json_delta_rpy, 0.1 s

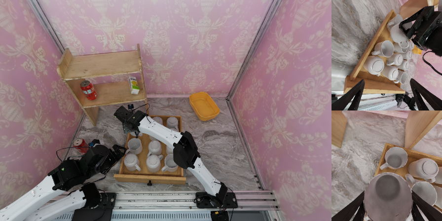R 357 129 160, 52 17 -84, 26 -96 -3, 77. L 162 178 194, 61 -34 -72, 37 -68 63, 95. Camera -125 -55 890, 63 0 -77, 0 -100 -1

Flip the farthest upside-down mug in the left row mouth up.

{"right": {"position": {"x": 0.0, "y": -1.0, "z": -3.6}, "rotation": {"roll": -0.3, "pitch": 0.2, "yaw": -0.2}, "grip": 0.66}, "left": {"position": {"x": -0.8, "y": -0.7, "z": -1.0}, "rotation": {"roll": 0.2, "pitch": 0.3, "yaw": -0.2}}}
